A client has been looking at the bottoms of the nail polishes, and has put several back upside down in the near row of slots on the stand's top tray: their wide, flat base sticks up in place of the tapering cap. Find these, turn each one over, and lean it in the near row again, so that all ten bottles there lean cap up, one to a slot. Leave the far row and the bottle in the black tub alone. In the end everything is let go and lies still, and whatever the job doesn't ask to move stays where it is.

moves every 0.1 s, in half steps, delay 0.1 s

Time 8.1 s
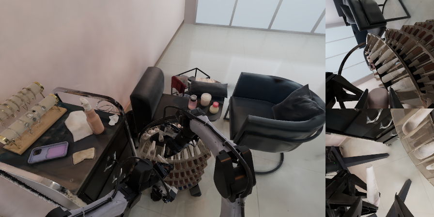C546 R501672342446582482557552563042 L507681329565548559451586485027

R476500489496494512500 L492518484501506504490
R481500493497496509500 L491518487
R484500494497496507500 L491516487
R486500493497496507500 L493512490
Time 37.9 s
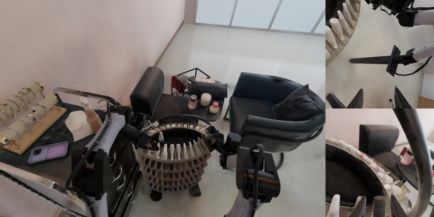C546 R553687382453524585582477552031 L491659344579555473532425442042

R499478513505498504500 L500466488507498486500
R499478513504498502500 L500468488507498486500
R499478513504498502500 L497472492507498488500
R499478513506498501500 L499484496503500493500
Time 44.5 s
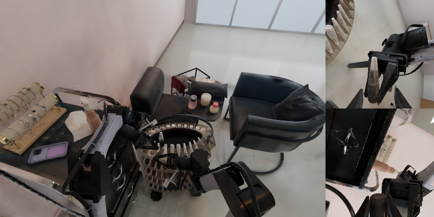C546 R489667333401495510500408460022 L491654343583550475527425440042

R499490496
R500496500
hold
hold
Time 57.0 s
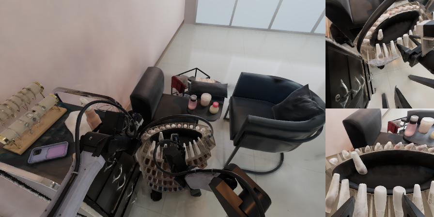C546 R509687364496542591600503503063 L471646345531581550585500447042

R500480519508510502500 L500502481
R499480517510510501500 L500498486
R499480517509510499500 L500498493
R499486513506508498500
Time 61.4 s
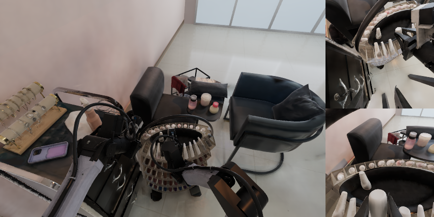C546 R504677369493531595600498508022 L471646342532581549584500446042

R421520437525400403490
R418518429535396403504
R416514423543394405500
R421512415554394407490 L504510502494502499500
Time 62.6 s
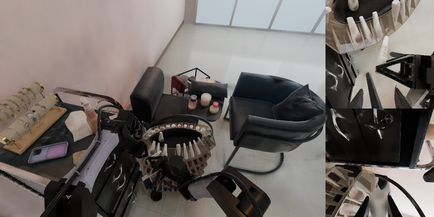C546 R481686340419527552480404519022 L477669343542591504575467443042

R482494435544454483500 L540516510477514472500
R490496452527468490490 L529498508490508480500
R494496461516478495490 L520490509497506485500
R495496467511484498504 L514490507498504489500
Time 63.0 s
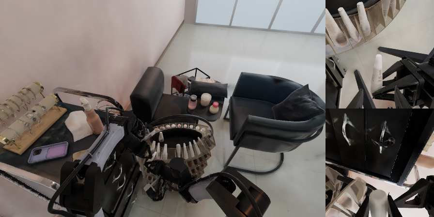C546 R479686335413525542470405495022 L481673343551586490568453444042

R498496471506486498500 L512492507499504491500
R499496472504488499490 L511492510498502494500
R499496472503488501490 L510494508498502494500
R499496477503490501504 L509496506
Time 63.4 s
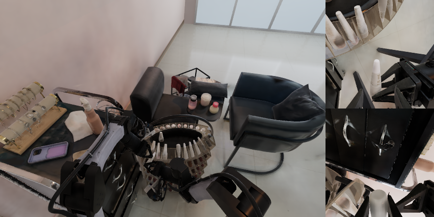C546 R478686334412525540469405492022 L482672344553584490567452443042

R497496485503494501500 L506500501
R498496494501498502490
hold
R501498502500500500504
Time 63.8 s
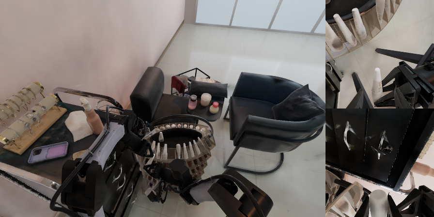C546 R478686331410525537469405490022 L482672344554583489565450443042

hold
R501500502500500500490
hold
R501502502500502500504
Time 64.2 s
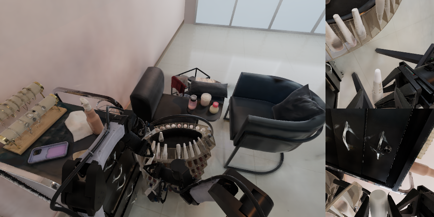C546 R478685331410524537470405489022 L483672344554583489565450443042

L507510500
R501502502500502500490 L516520499502502499500
L521532496
R501502502500502500504 L525546491499500498500
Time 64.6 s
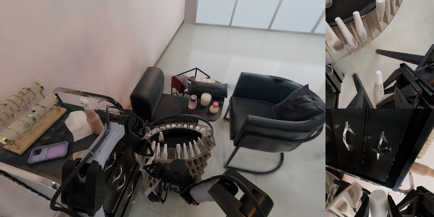C546 R478685331410524537470405489022 L483673346555583491565451442042

R501502502 L524546482494498499492
R501504502499502498490 L519538481493498500492
L512524482493496500488
R501502502499500498504 L509518485493498500492
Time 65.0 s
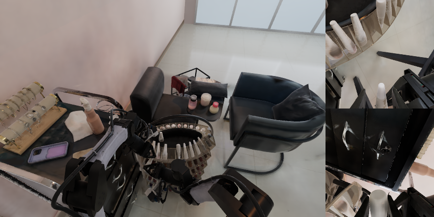C546 R478685331410524537470405489022 L486677346555583492564452440033

L506514484493498500500
R500502500500500500490 L506514484
L505514485
R501500502500500500504 L505514485
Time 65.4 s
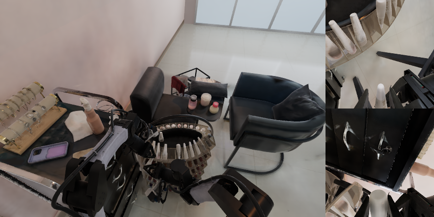C546 R478685331410525536470405489022 L486678346555583492564451441027

L505510490496498501494
R501500502500500500490 L504504495498498501494
hold
R501500502500500500504
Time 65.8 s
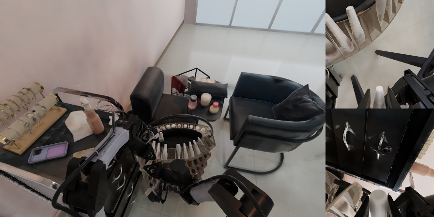C546 R478685331410524536470405489022 L487680344555583490565450443022

hold
hold
R498500501500500500490 L500496500503500501487
L500496500503500501487
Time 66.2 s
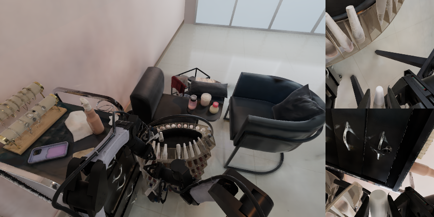C546 R478685331410524537470405489022 L487680344555583490565449443018

R498500501500500500504 L499496498503500501494
L499496498503500501495
L497496499502500499495
R498500501500500500490
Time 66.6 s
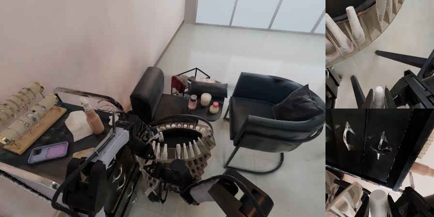C546 R478685331410525537470405489022 L487680344555583490565450443014

R500500500500500500504
R501500502500500500517
R499500503500500500517
R498500501500500500510
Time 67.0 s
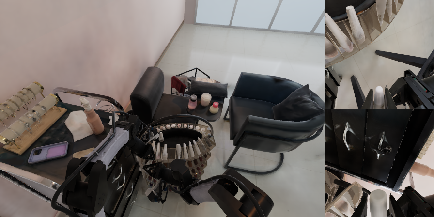C546 R478685331410525537470405489033 L487680344555583490565450443014

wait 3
R512496500
R525492498500502500500
R557480492497508502500
R582468483496510505500
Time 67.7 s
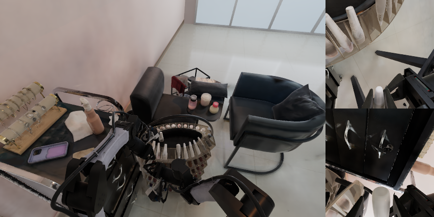C546 R480685332411526538469405491038 L487680344555583490565450443014

R613454498489528512500 L507502503506500506490
R632448516480544518500 L511504510512498511490
R650448524474560526526 L521506525527490523490
R660450525473570532526 L530508535539482534490
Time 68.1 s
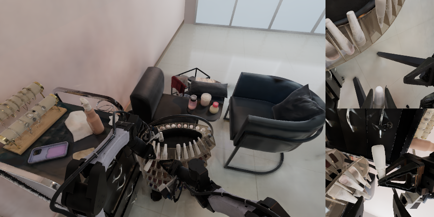C546 R500678334419525554472404502044 L488679346554584495565455439014

R664466513472576537512 L544506553553458537490
R666476502474580541500 L548506566565438537490
R645492491479572540500 L543506573566414524490
R624500486482564538500 L534508578564398511490
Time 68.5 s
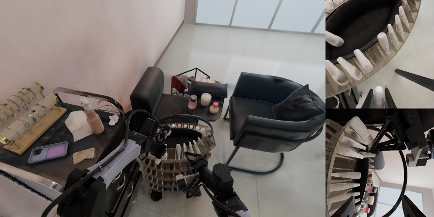C546 R526670335443521580493402520063 L502678354543584533576486437014

R585508488486546530500 L520510578559388492490
R557514489489532524500 L514514577558386479490
R531516492491518515500 L493552555536406486490
R516518495493510512500 L473580532515428497490
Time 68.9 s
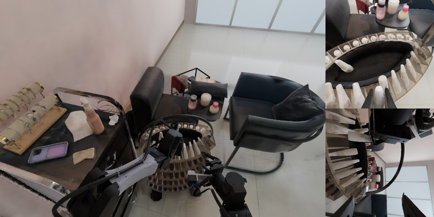C546 R540667334462518591512404524063 L514674364527561575596494471014

R508518497494506506500 L463570517505452504490
R505518497496504505500 L472548511505470504490
R505516497498504504500 L481532508502480503490
R503516498 L488528503501486504490
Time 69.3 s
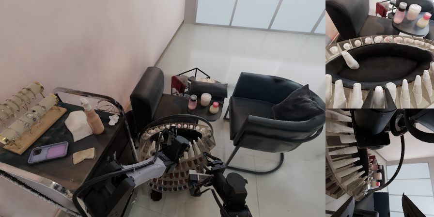C546 R540668334463518591514404525063 L511681367511558581599494491014

R503510498 L491528504501488504490
R502504499 L492528503499490506490
L494528502499492506490
L494528502499492506490
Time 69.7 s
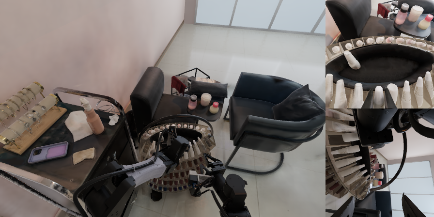C546 R541670333464518592516405525063 L511682367509558581600494493014

L494520502501492504490
L497508502
hold
hold
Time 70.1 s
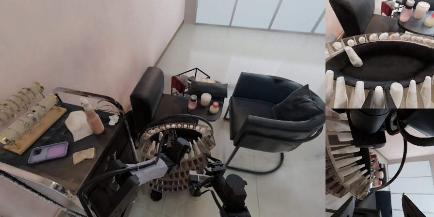C546 R541670333465518592516405525063 L510685367505558581600496496014

hold
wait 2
L503508501498502501490
L500518500497500502490
L500528500496500505490
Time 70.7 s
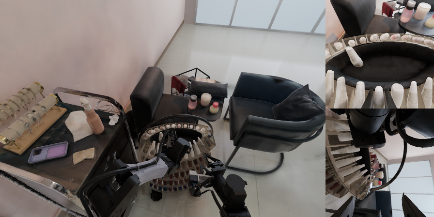C546 R541670333465518592516405525063 L510686367504558581600497497014

L500534500494500506490
L500534500494500506490
L500532500494500506490
L501524502496500505490
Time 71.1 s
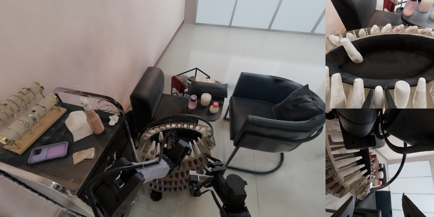C546 R541670333465518592516405525063 L510692367502561579600500497014

L502518503497500502490
L502510503
L503504505498500501490
L503500505
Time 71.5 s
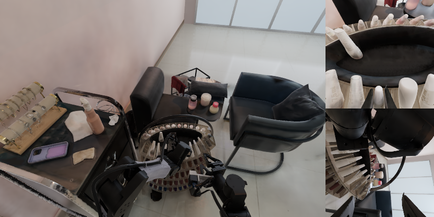C546 R541670333465518592516405525063 L509696367501563578600502497014

L505498504
L504498502500502500514
L504498502500502500509
L504498502500502500506
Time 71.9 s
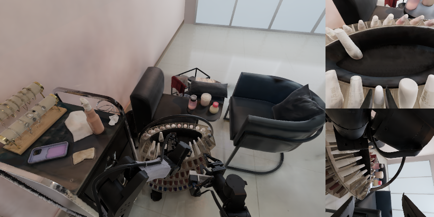C546 R541670333465518592516405525063 L509696367500563578600503497020

L504498502
L504496502
L504496502
L503498501
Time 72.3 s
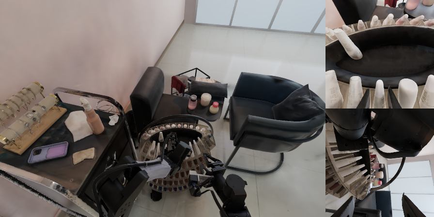C546 R541670333465518592516405525063 L509696367500563578600502497023

L503486498501502497500
L502474496502502496500
L500440488507504493500
L495406482510506489500
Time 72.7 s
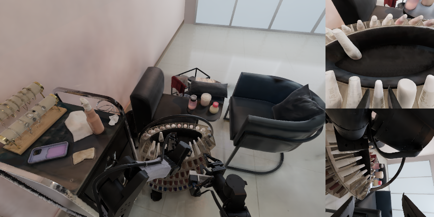C546 R541670333465518592516405525063 L510696367501563578600502497023

R494500506493500507500 L453372478498508494500
R489502509487502513500 L408364479483512504500
R479506526471508533500 L378374470471514507519
R467500541462514551500 L370378470467516505519
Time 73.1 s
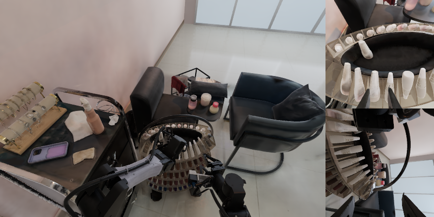C546 R540672334464522591519407531063 L500681362502570572600504493028

R455494567451532575500 L388384446468520499510
R446494583441548593500 L400392431470522494500
R442502595440566606500 L423408426476522489500
R442502602443582614500 L444422432484518487500
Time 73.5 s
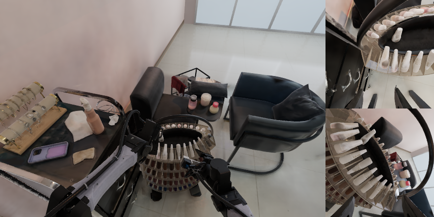C546 R530676343464537586551431551063 L478665353501585552599507488042

R443506604452592617500 L468444447490516488500
R445502605462598618500 L480460463495512492500
R462516584472582590500 L491472479500508493500
R478528565479564564500 L495478489503506493500
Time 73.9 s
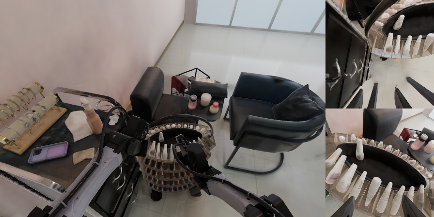C546 R519680359477547586592481535063 L472659345507589545598502482042

R494522542488542536500 L496480493504502495500
R499512532494526520500 L494480494505502497500
R498494525500516512500 L493480493
R494484520503510508500 L493480493
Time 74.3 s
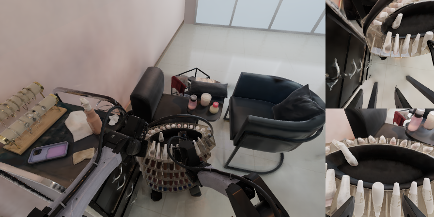C546 R519687364487552585599500515063 L472658345508589544598501480042

R493480519503506505500 L494484494
R492482517503504505500 L496492498
R491484515
R491484515
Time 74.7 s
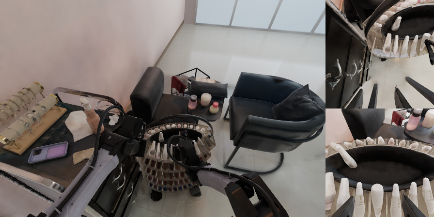C546 R519686365488551585599502512063 L471656344509588546598500480042

R493490512
R496496505
hold
hold
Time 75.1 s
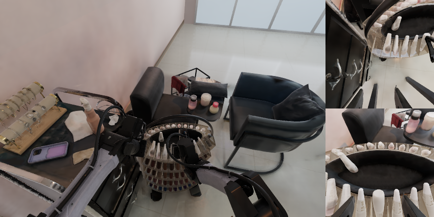C546 R518684367489550586599504511063 L471656344509588546598500480042

hold
hold
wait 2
R498504504499500498469
R495508508497500499469
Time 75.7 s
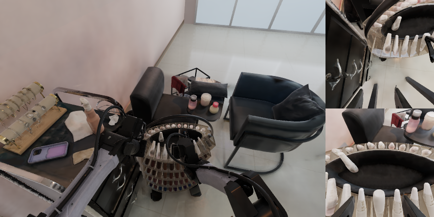C546 R518684367489550586599503511055 L471656344509588546598500480042

R497518507496500498485
R498526504493500497500
R498532504492500495500
R499532506492500495500
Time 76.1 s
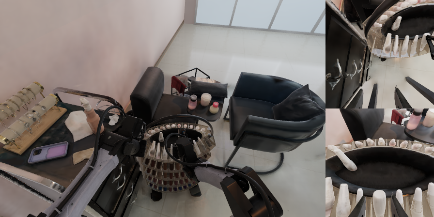C546 R517688368489553584599502511033 L471656344509588546598500480042

R499532506492500495500
R500532507493500497500
R500528507493500497500
R500524507
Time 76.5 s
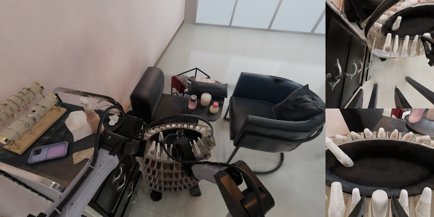C546 R517694369491557581599500511033 L471656344509588546598500480042

R502510506
R502504503
R502496503
R502496503
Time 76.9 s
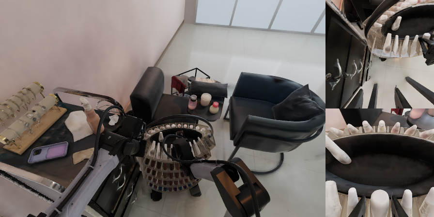C546 R517696369492559580599499511033 L471656344509588546598500480042

R502498503
R502496503
hold
hold
hold
